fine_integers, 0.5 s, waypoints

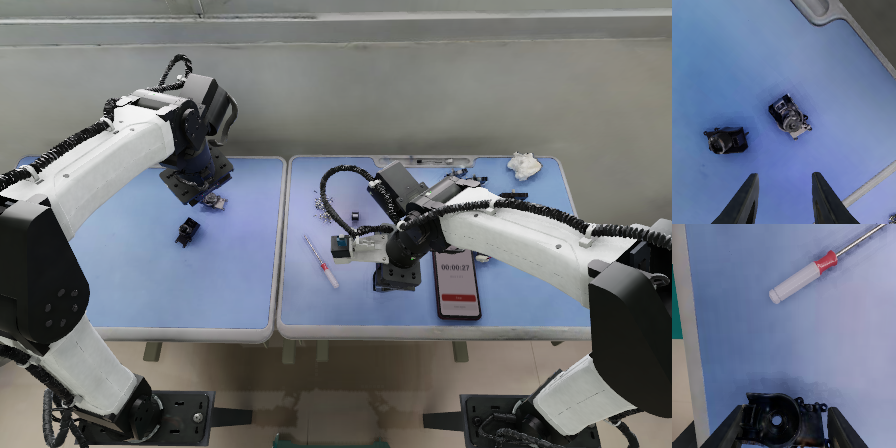R 236 -77 38, -6 27 -96, 100 -2 -7, 56. L 376 247 91, 18 18 -97, 70 -71 0, 37. Camera 2 -1 703, 45 1 -89, 1 -100 0
23643,-7733,3824,-20723,-20159,-2121,5567,37616,24744,9088,-27965,-11481,-3525,3662

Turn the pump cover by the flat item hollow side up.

26211,-5698,6063,-18277,-17359,-6874,4884,37615,24745,9089,-27983,-11482,-3509,3710
